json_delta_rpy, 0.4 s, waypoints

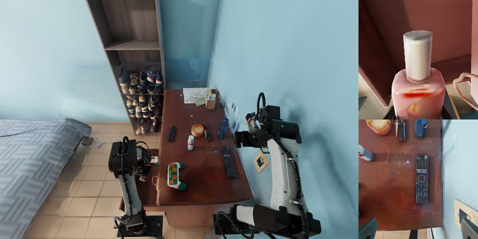R 270 -274 305, 45 1 -89, -3 -100 -2, 94. L 293 278 -105, -4 0 -100, -27 -96 1, 39. Camera -96 43 839, 70 -1 -72, -2 -100 0

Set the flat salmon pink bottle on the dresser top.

{"right": {"position": {"x": -0.1, "y": 0.1, "z": 0.1}}, "left": {"position": {"x": 33.5, "y": -57.6, "z": 148.7}, "rotation": {"roll": 1.6, "pitch": 1.9, "yaw": 13.1}, "grip": 0.30}}
